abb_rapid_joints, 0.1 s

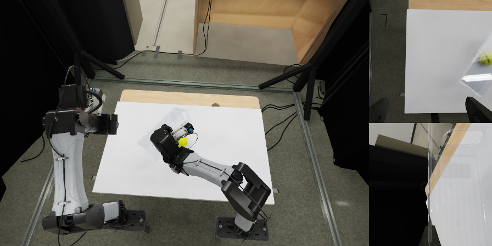R joints 55 101 64 8 35 92, 356 95 173, 88 25 -40, -29 -38 -88, 3. L joints 12 78 98 -84 6 10, 278 293 304, 47 -1 -88, 1 -100 1, 92. Camera -80 -20 962, 50 3 -86, 7 -100 0
T_ROB_R: MoveAbsJ [55.2,101.3,64.0,7.5,35.5,91.9], vmax, fine, tool0;
T_ROB_R: g_MoveTo 2.8;
T_ROB_L: MoveAbsJ [12.4,77.6,98.4,-83.5,6.2,10.3], vmax, fine, tool0;
T_ROB_L: g_MoveTo 92.2;

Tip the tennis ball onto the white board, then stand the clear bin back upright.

T_ROB_R: MoveAbsJ [49.4,94.0,66.7,-0.7,29.0,86.6], vmax, fine, tool0;
T_ROB_R: g_MoveTo 0.0;
